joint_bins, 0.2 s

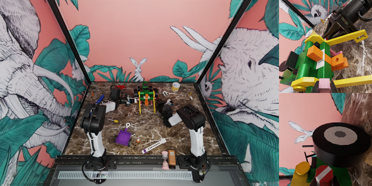R joints 29 123 44 74 12 92, 465 -95 90, 96 27 -8, -8 0 -100, 18. L joints -10 111 62 17 59 70, 424 79 135, 27 -93 -26, -76 -4 -65, 13. Camera -118 71 880, 63 -2 -77, 0 -100 2

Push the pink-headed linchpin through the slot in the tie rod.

128 128 128 128 128 128 0 128 131 130 128 128 129 0
